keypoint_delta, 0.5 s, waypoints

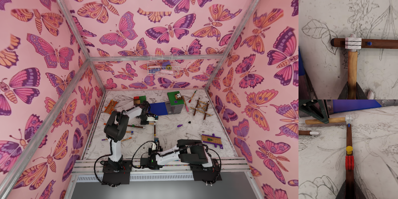R 35 868 272, 0 49 87, 100 4 -3, 12. L -23 858 438, 29 96 -1, -2 0 -100, 11. Camera 886, -1 77 64, 100 1 0

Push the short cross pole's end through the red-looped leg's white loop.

R500500500512500500488500500 L505499500500500513500499491
